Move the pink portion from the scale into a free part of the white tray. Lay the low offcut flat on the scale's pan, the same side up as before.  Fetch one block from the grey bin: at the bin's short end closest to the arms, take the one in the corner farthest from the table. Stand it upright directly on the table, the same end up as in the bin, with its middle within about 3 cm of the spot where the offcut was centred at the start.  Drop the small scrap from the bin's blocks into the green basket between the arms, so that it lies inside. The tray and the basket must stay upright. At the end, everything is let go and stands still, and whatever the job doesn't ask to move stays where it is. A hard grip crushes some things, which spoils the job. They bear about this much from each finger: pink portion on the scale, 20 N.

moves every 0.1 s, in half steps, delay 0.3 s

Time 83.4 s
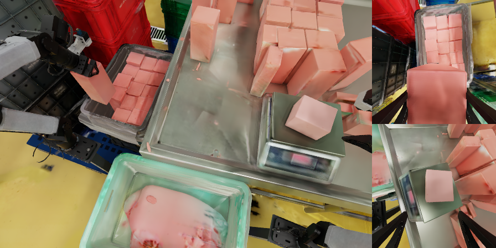C565 R602618308463582544555482581094 L402658387511591540592506462085

L566358476504508499490
L576376470502514499490
L585394465500516500490
L583420465500516500490
L576434470502516499490
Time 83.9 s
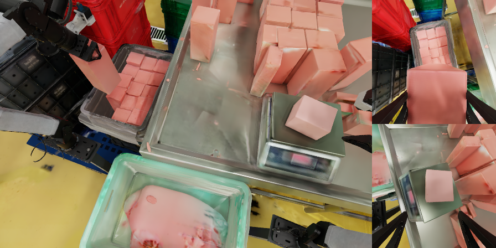C565 R602618308463582544555482581094 L416631383517590541587506452085

L568442477504512499490
L570448481506514498490
L575448485511514496490
L581448487513516495490
L586452485514518491490
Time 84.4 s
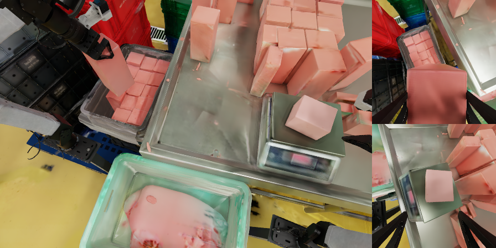C565 R602618308463582544555482581094 L433621373525590535576504436085

L591454486513518489490
L591456486515518488490
L596454488514518486490
L600450489517518483490
L603446490518516480490
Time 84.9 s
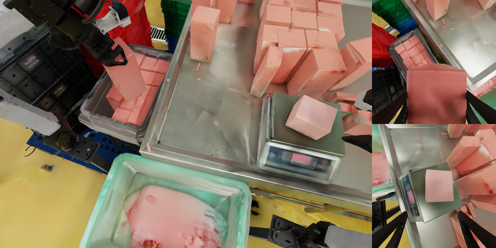C565 R602618308463582544555482581094 L447619365530590530564504423085

L606444487517516477490
L607442484516516475490
L607440484516516475490
L609438479516516473490
L610436475515516471490
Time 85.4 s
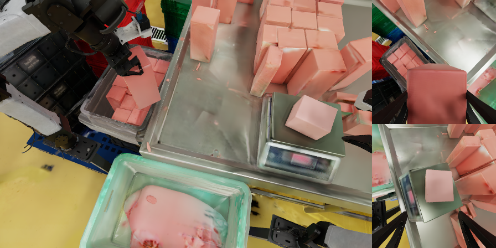C565 R602618308463582544555482581094 L461619357536590525549504413085

L609434473516516469490
L610432470515514467490
L612430468515514465490
L612426468515514465490
L615422464514512463490
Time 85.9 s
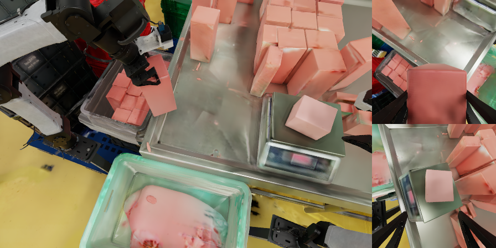C565 R602618308463582544555482581094 L475619348542588520535504406085

L616418462513512461490
L613414461512510457490
L613412461509510456490
L615410458509510456490
L615408458509510454490
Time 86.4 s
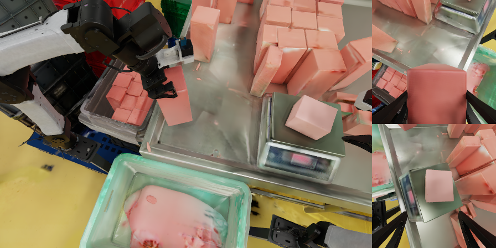C565 R602618308463582544555482581094 L489619338548587515522504403085

L618408455507512455490
L618406450506512453490
L618404450505512451490
L616410449504512454490
L616414449504514454490
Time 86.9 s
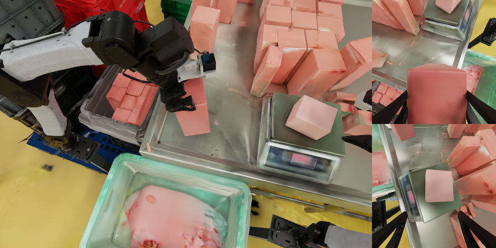C565 R602618308463582544555482581094 L503618327553584510512504401085

L604414460502512454490
L588424472501508457490
L577430483502504459490
L569430490503502461490
L568428494504500458490
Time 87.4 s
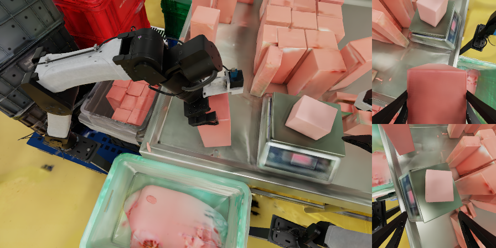C565 R602618308463582544555482581094 L518621318558582504502503400085

L567422497502498454490
L563418496502498452490
L554444495503500463490
L538460494503500473490
L528464494503500480490
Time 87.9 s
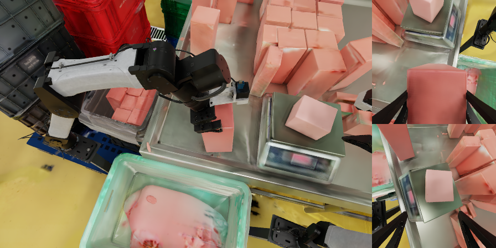C565 R602618308463582544555482581094 L521627316555583503500503400085

L530454495502500478490
L524470495502500482490
L521482494501500487490
L517492494501500491490
L513498495500500494490
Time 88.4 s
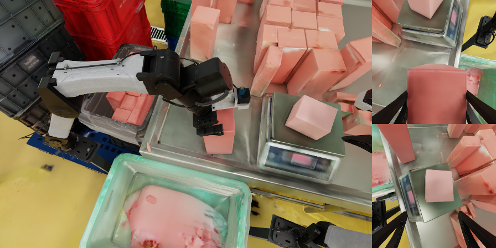C565 R602618308463582544555482581094 L523632316555584503500504400085

L509504495500500496490
L509510495499500498490
L506516493501500502490
L504520494
L504526494500500506490
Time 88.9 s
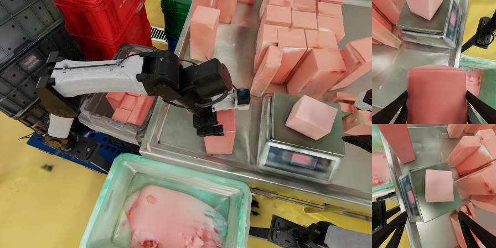C565 R602618308463582544555482581094 L523632316556583503499504400085

L502528495500500506490
L500528496499498509490
L499528496499498509490
L499528496499498509490
L499528496499498509490
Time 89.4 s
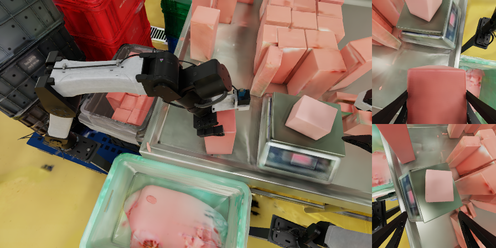C565 R602618308463582544555482581094 L523632315557582503498505400085

L499528496499498509490
L500528496499498509490
L499526496499498509490
L499526496499498509490
L509524497500498506508
L518522498500498504500
L525520499499498503500
L523518500499500503500
L510516498
L506512498501502504500
L504510499
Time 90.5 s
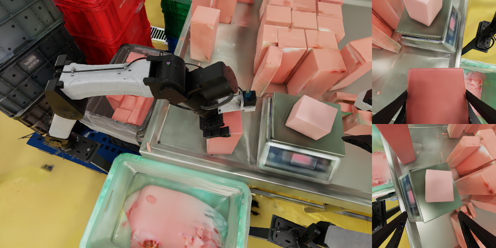C565 R602618308463582544555482581094 L529633315559581503499504400085

L504508500504502505500
L503506501506504504500
L507506502505504502500
L513504501504504500500
L517504500506504498500
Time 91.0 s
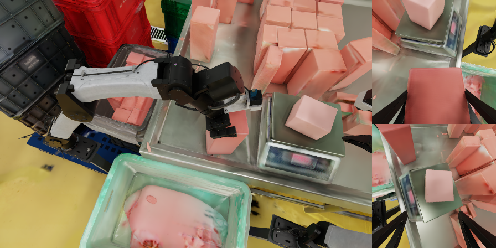C565 R602618308463582544555482581094 L532634315560580502500503400085

L515504501506504498500
L511506502506504498500
L511506500506504498500
L511506500506504498500
L511506500506504498500
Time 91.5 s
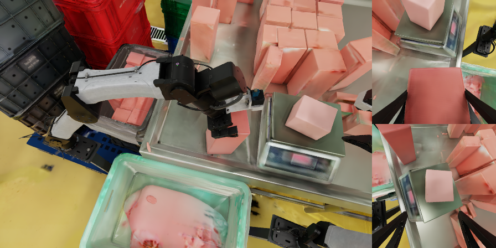C565 R602618308463582544555482581094 L533634315559580502500502400085

L511506500506504498500
L511506500506504498500
L509506501
L507506502
L505506502
L503506503
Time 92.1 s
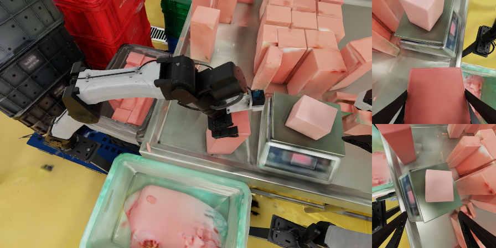C565 R602618308463582544555482581094 L534633315560580502499503400085

L501506504
L499506503
L497506503
L497506503
L494506502
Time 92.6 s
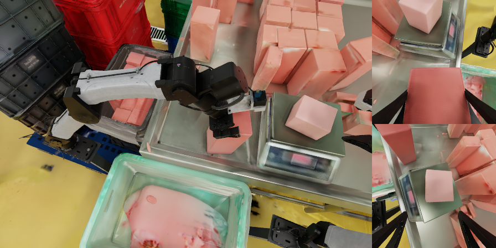C565 R602618308463582544555482581094 L535633315561579501498504400085

L494506502
L494506502
L495506504
L495506504
L494506502
L495506504
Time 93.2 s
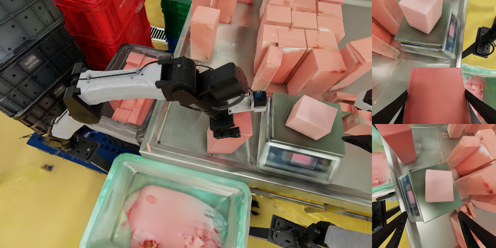C565 R602618308463582544555482581094 L535633315561579502498504400085

L495506504
L494506502
L494506502
L494506502
L497506503499498503514
L497506503499498503509
L495508498497500503506
L486514490493504509500
L483516489493504511500
L484514491493504509500
L476500492495504508500
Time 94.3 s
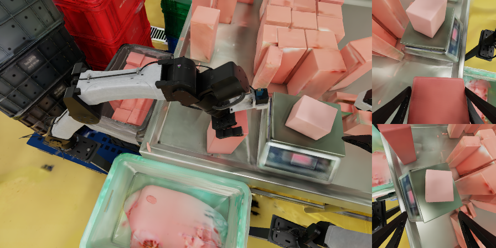C565 R602618308463582544555482581094 L537632317564577506500507400093

L470486494496502506500
L454462496
L437438497
L423410500
L420396502498500490500
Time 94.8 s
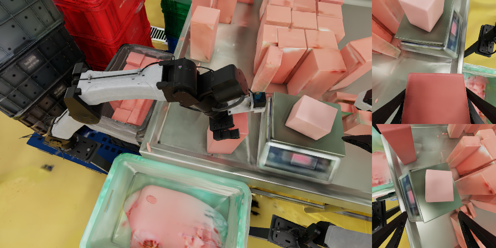C565 R602618308463582544555482581094 L534635316560580504498506400093

L420400502498500490500
L422416501498500494500
L432438500
L441454501
L457470499
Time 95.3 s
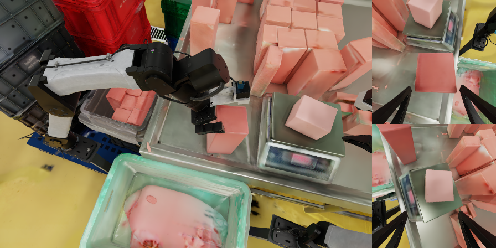C565 R602618308463582544555482581094 L521624316560580503498506400093

L472478500
L482482498
L485482499
L487480499
L487478499
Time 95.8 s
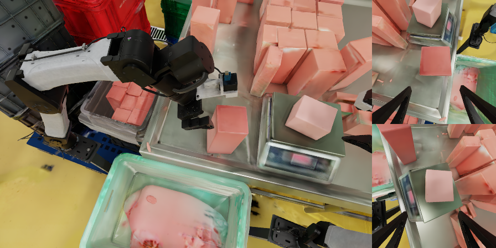C565 R602618308463582544555482581094 L514619316560580503498505400093

L489478498
L491482499
L496492500
hold
L502504499
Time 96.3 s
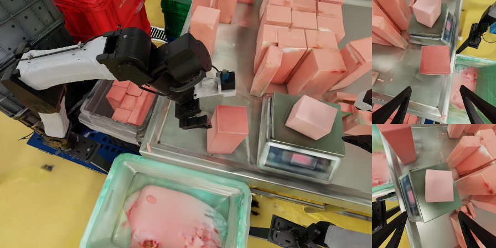C565 R602618308463582544555482581094 L513617316560580503498505400093

L502504499
L502504499
L503504501
L503504501
hold
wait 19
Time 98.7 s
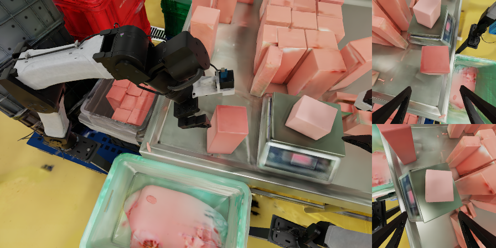C565 R602618308463582544555482581094 L512616316560580503498505400093

done
